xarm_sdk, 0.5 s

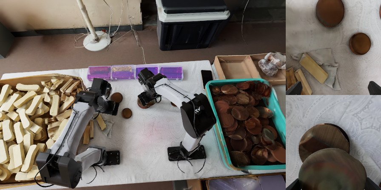R 306 -53 79, 16 9 -98, 47 -88 0, 87. L 231 175 141, 23 -5 -97, -23 -97 0, 94. Camera -86 -7 872, 47 -1 -88, -6 -100 -2
right.set_servo_cartesian([305.8, -53.4, 79.5, -179.8, -10.4, 28.1])
right.set_gripper_position(784)
left.set_servo_cartesian([231.0, 175.2, 140.6, -179.8, -13.8, -13.5])
left.set_gripper_position(848)

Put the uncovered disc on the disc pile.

right.set_servo_cartesian([321.3, -31.2, 68.0, -179.8, -9.0, 31.5])
right.set_gripper_position(725)
left.set_servo_cartesian([230.9, 175.2, 140.7, -179.8, -13.9, -13.5])
left.set_gripper_position(850)
